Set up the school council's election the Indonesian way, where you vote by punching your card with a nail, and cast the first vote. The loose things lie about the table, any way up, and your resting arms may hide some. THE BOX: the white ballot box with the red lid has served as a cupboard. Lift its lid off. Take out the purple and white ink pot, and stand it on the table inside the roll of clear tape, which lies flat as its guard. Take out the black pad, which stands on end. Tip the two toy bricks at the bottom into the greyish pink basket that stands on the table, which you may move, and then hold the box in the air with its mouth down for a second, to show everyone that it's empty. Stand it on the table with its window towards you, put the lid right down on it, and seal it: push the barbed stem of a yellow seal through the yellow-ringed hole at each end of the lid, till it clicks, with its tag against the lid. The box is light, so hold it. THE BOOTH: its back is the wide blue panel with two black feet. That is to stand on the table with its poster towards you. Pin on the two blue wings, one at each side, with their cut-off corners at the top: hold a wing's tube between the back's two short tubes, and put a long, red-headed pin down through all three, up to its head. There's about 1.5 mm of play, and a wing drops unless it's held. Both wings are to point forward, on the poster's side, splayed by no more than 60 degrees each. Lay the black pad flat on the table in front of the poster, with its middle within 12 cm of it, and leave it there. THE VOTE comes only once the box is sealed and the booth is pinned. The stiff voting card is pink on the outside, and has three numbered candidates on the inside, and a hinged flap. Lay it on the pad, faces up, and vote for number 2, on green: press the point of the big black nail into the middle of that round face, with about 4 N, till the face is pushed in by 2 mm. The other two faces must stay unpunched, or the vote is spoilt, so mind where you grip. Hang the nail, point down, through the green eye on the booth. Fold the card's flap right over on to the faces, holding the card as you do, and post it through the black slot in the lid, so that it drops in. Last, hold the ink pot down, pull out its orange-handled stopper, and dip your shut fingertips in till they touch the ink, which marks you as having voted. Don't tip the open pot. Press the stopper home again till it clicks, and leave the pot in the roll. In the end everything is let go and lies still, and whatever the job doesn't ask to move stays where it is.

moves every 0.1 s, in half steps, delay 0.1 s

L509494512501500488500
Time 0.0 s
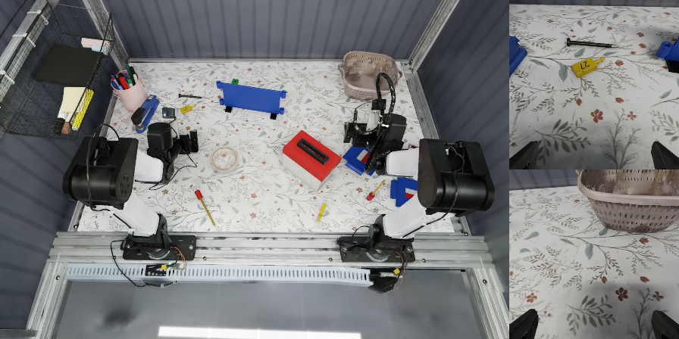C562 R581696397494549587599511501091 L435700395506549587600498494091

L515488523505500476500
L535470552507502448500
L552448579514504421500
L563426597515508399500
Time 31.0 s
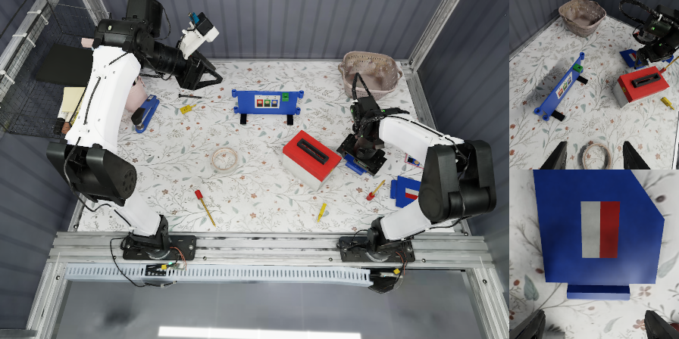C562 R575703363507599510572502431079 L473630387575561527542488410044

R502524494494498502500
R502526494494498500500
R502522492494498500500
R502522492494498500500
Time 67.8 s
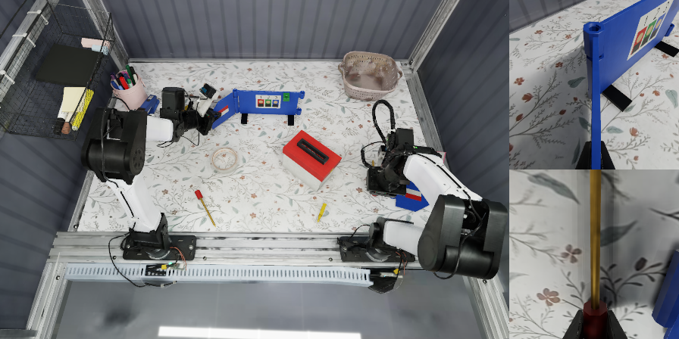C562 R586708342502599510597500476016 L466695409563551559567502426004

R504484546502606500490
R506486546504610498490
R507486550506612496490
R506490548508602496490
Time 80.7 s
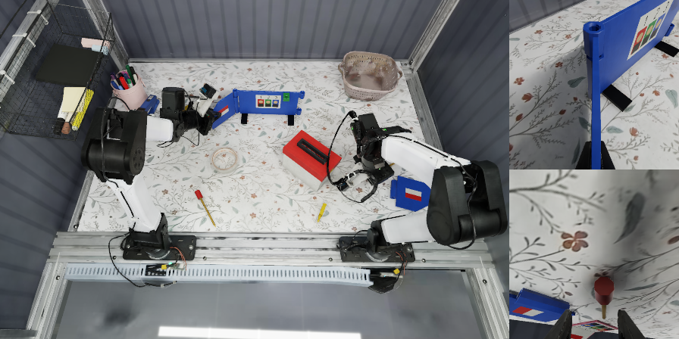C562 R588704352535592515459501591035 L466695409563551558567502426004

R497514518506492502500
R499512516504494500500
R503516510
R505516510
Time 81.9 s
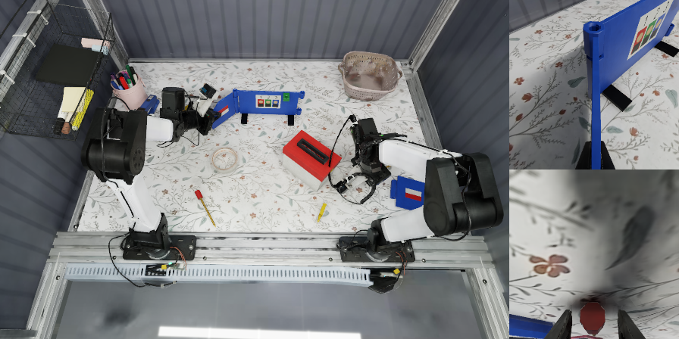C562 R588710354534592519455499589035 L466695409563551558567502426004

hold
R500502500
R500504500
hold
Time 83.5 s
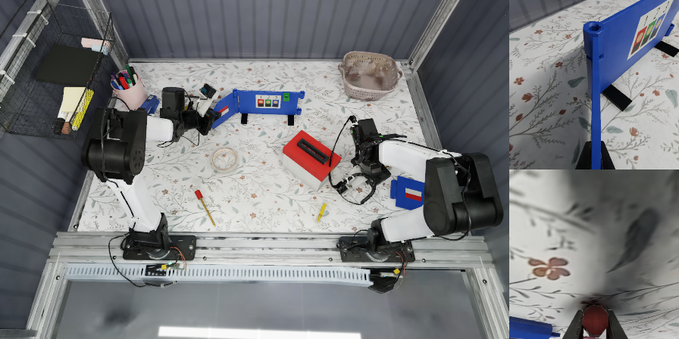C562 R588710354534592519454499589016 L466695409563551558567502426004

R498420506
R500436502
R502464492
R501472490
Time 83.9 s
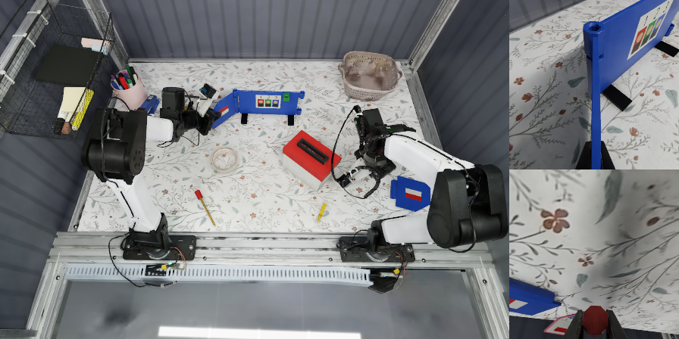C562 R588701355534592520454497589016 L466695409563551558567502426004

R506458492496504498490 L502500504
R510442493496508496490 L504498506
R521406479490518491490 L504498506
R532378458481524485490 L502498506
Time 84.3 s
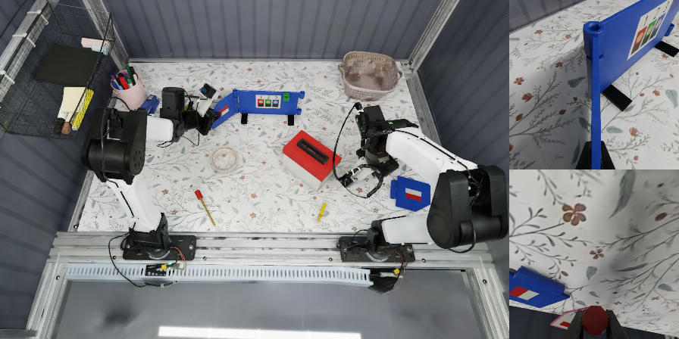C562 R589697354534593516455502589016 L466695409563551558567502426004

R530372454481530483490 L502498506
R526382453483532485490 L502498508
R490414501504534498490 L502498506
R457434550525534511490 L502498508
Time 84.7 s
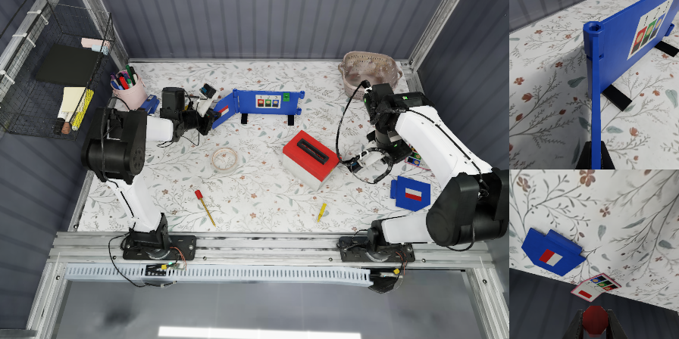C562 R591679353539592509466505594016 L466695409563551558567502426004

R425446594543534524490 L502498506
R406452615554534533490 L502498506
R392450622556532543490 L502498506
R384446626559532549490 L502498506
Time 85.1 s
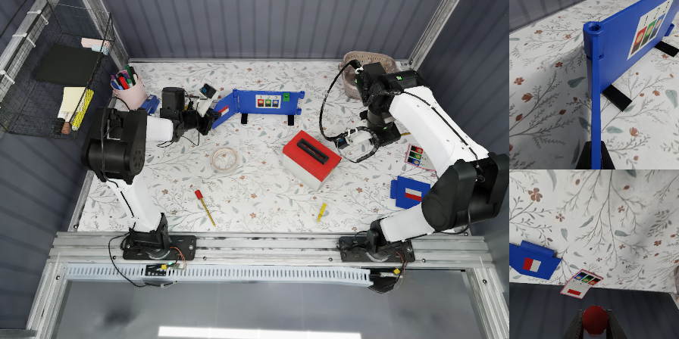C562 R580672365531593519480487597016 L466695409563551558567502426004

R374436625557530555490 L502498506
R368430621553528557490 L502498506
R362422615551526561490 L502498506
R357416609547524566490 L500498504
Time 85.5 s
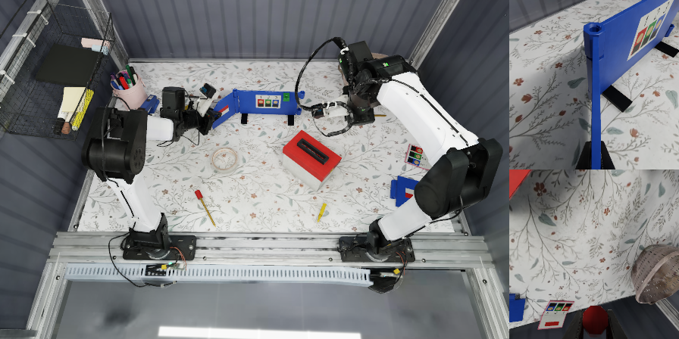C562 R563665382514591538497462592016 L466695409563551558567501426004

R351416604542522572490
R345414604538520576490
R341422602530520583490
R337426602526520587490
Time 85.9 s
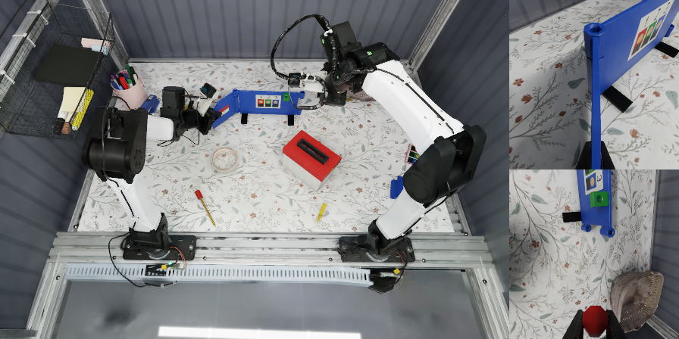C562 R542658396492585553518449584016 L466695409563551558567501426004

R331426597519518591490
R327420593515514595490
R320412583511510600490
R318404575507506602490
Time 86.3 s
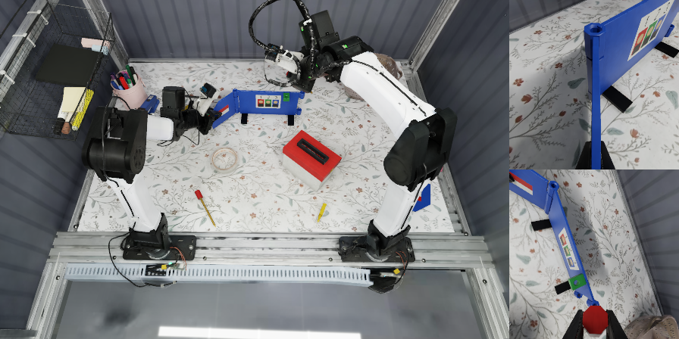C562 R519654410467575558543457580016 L466695409563551558567501426004

R311400562501500604490
R306396550497494606490
R337410532497490592490
R371422519498490576490
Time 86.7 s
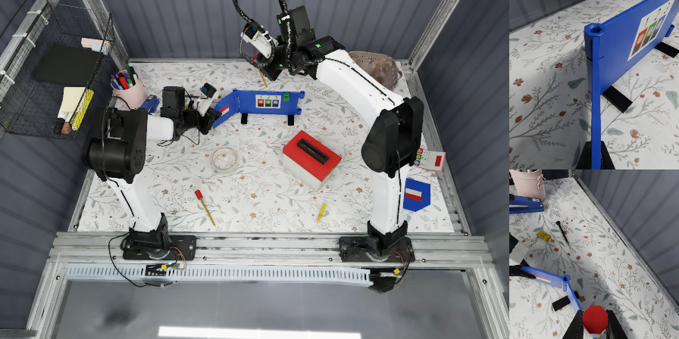C562 R494649419440557556557482580016 L466695409563551558567501426004

R418438510503492554490
R448448509508496540490
R466456508509498528490
R474472503509498520490
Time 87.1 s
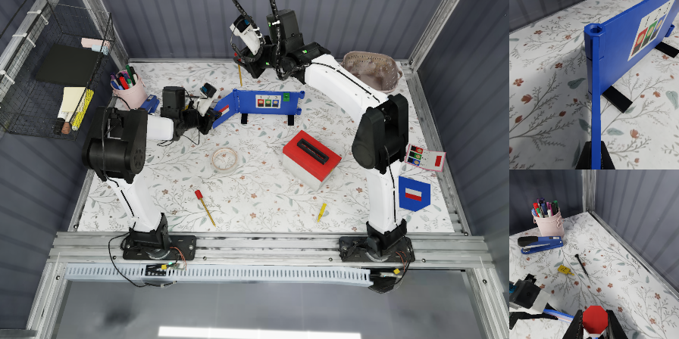C562 R484647420428546552558497582016 L466695409563551558567501426004

R478468501509498516490
R478466501509498516490
R480462501509498514490
R480462501509498514490
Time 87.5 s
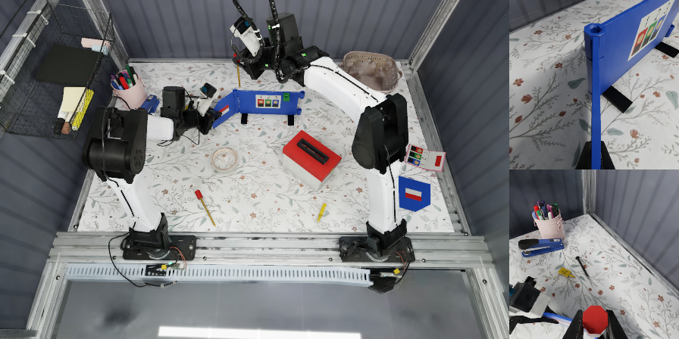C562 R483648421427544553558499581016 L466695409563551558567501426004

R480466499509498514490
R480464499509498514490
R482466499509498512490
R482462499509496512490
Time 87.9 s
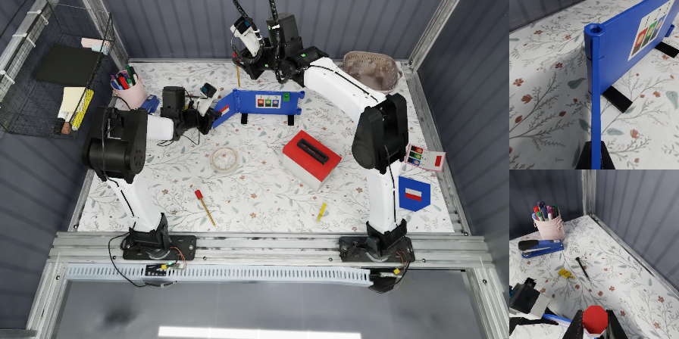C562 R483648421427543553558499581016 L466695409563551558567501426004

R482462499509496512490
R482462499509498512490
R482462501509498512490
R482462501509498512490
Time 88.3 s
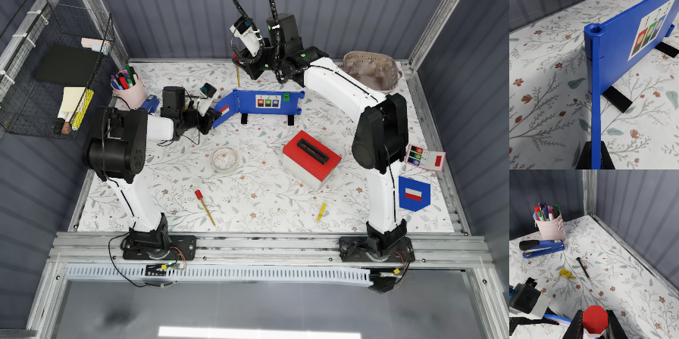C562 R483648421427543552558499582016 L466695409563551558567501426004

R482462501509498512490
R482462501509498512490
R482464501509498512490
R484464499509498512490
R486470499506498508490
R490474499506498506490
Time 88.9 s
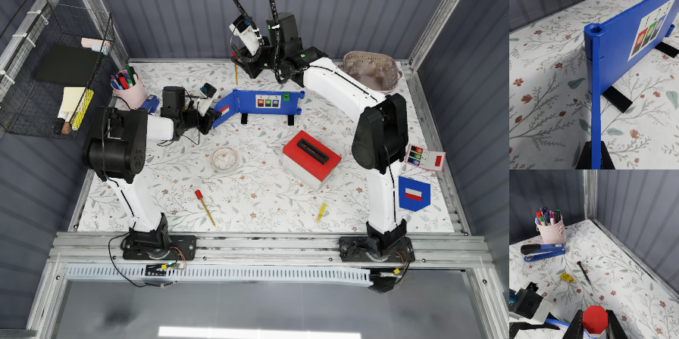C562 R482647421426541553558499582016 L466695409563551558567501426004

R492478500504500506490
R492478500504500506490
R492478500504500506490
R492478500504498506490
R492478500506498506490
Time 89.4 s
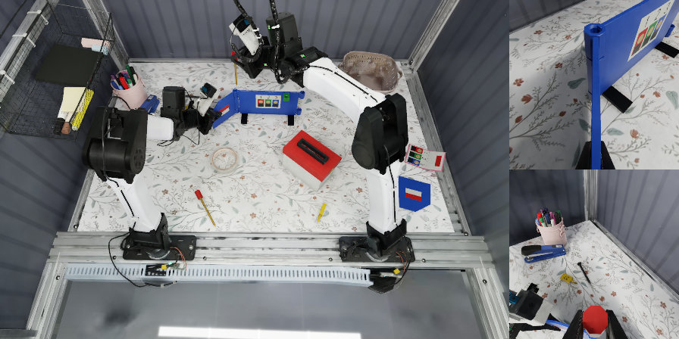C562 R481647421425541553558500582016 L466695409563551558567501426004

R492478500506498504490
R494480500504500504490
R494482498
R494482500
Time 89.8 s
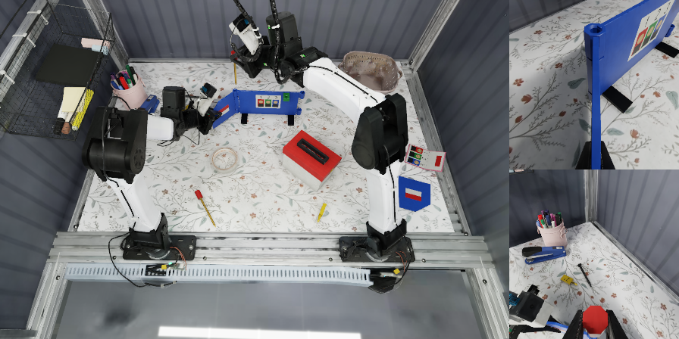C562 R481646421425540553557500582016 L466695409563551558567501426004

R496482500
R496482500
R496482500
R496484502
R494486502
R494492502
R492498502502500502490
R490504503
R490512503500500500490
R490514505
R492520504498500498490
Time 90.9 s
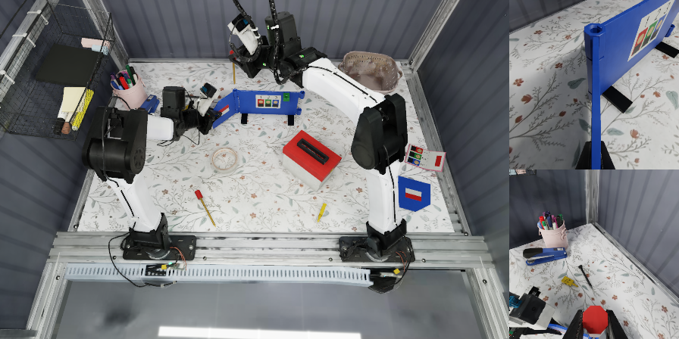C562 R480646421424539553557499582016 L466695409563551558567501426004

R492522506
R492518504
R494514504
R494508502
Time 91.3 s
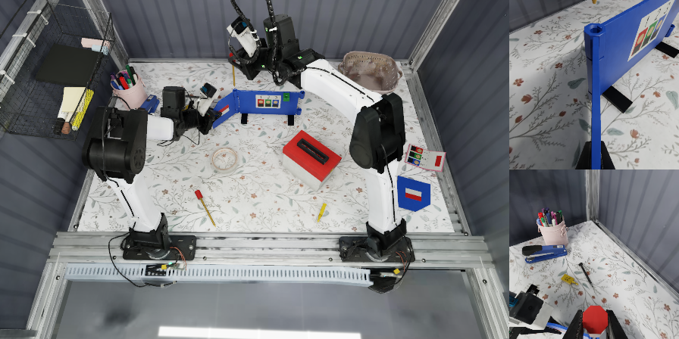C562 R480648421425540552557500582016 L466695409563551558567501426004

R494508502
R494508502
R496510502
R496510502
R496510502
R496510502
R496510502
R496510502
R498510502
R498510502
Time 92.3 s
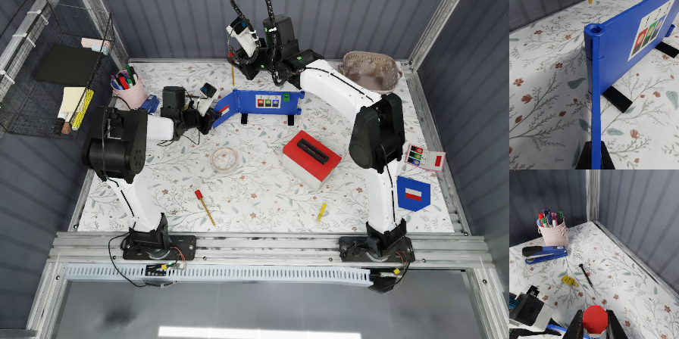C562 R479648421424540552557500582016 L466695409563551558567501426004

R498510502
R498510502
R498510502
R498510502
R500508502
R502506502
hold
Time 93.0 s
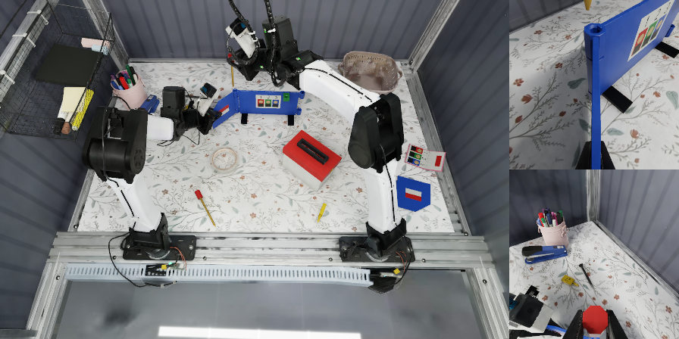C562 R479649421424540552557500583016 L466695409563551558567501426004

hold
hold
hold
hold
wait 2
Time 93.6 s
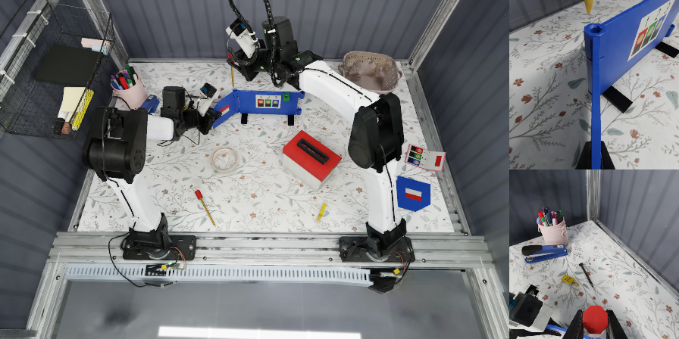C562 R479649421424540552556500583016 L466695409563551558567501426004

hold
R502504502498500498490
R504510502496500496490
R506514504494500496490
R506510502496500496490
R506504502
R504498500
